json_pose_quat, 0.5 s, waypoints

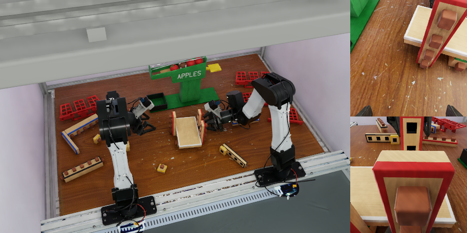R 303 -69 47, 13 95 -27, 99 -13 0, 31. L 340 150 77, 8 -82 -56, -98 -16 9, 71. Camera -598 311 1164, 65 -19 -74, -27 -96 1
{"right": {"position": [0.303, -0.069, 0.047], "rotation": [0.399, -0.601, -0.523, -0.454], "gripper": 0.031}, "left": {"position": [0.340, 0.150, 0.077], "rotation": [0.333, 0.689, -0.555, 0.327], "gripper": 0.071}}

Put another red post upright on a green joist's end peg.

{"right": {"position": [0.305, -0.071, 0.047], "rotation": [0.400, -0.606, -0.518, -0.453], "gripper": 0.000}, "left": {"position": [0.363, 0.203, 0.073], "rotation": [0.207, 0.822, -0.429, 0.311], "gripper": 0.072}}
